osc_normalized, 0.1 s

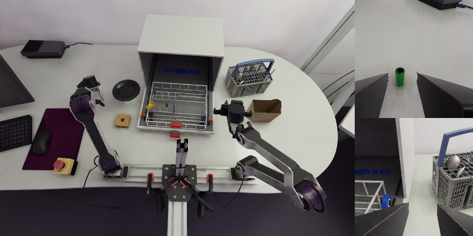R 300 -231 192, 92 -7 -38, -7 -100 0, 29. L 449 568 56, 45 74 -50, 86 -52 0, 33. Camera -188 14 920, 48 0 -88, 2 -100 1

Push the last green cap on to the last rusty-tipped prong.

[0.000, 0.000, 0.000, 0.000, 0.000, 0.000, 0.32, 0.000, 0.000, 0.000, 0.000, 0.000, 0.000, 0.24]
